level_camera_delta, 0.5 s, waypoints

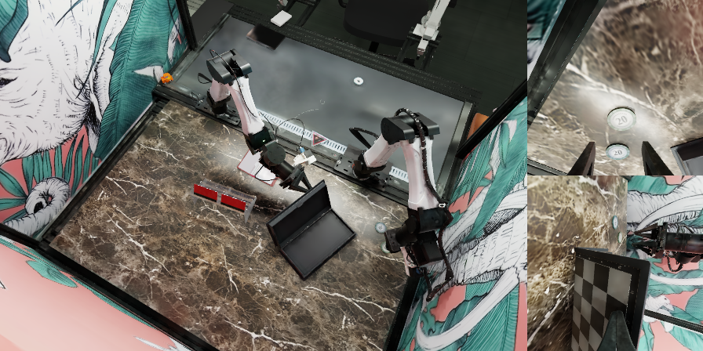R 145 1044 475, 78 37 -50, 30 -93 -21, 0. L 412 1088 304, 0 100 1, -98 0 -19, 44. Camera 1150, 0 89 45, 100 1 0

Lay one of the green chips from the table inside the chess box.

L495528509500500500510
